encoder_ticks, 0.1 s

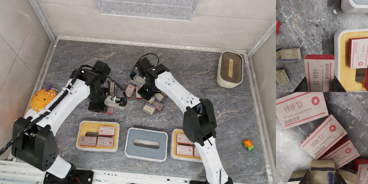R joints 37 140 125 -66 -2 -17, 405 4 43, 9 11 -99, 80 -60 0, 36. L joints -19 95 78 -69 8 74, 283 185 132, 1 -14 -99, -100 2 -1, 37. Camera -25 29 917, 45 2 -89, 9 -100 2
2470,3646,3466,1294,2030,1854,36,1837,3124,2930,1258,2134,2884,37

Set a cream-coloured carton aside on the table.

2461,3626,3513,1227,2030,1846,20,1837,3124,2930,1258,2134,2884,22
